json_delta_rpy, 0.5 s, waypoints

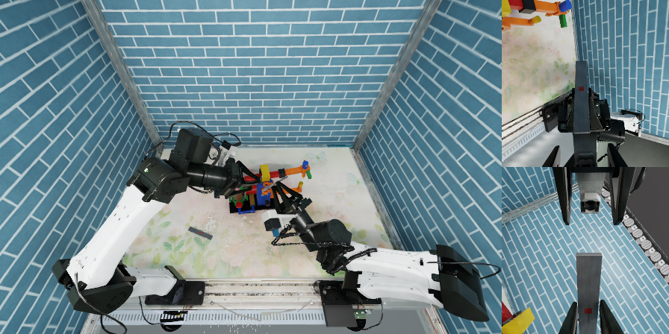R 214 -40 365, 76 54 36, -4 -52 86, 17. L 195 35 413, 18 -84 -50, -5 -52 85, 39. Camera -123 35 861, 64 0 -77, 0 -100 -1

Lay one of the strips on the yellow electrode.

{"right": {"position": {"x": -0.6, "y": 0.7, "z": 0.2}, "rotation": {"roll": -0.1, "pitch": 0.1, "yaw": 0.1}, "grip": 0.00}, "left": {"position": {"x": 9.9, "y": -24.6, "z": -16.4}, "rotation": {"roll": 0.3, "pitch": 0.9, "yaw": 0.9}, "grip": 0.40}}
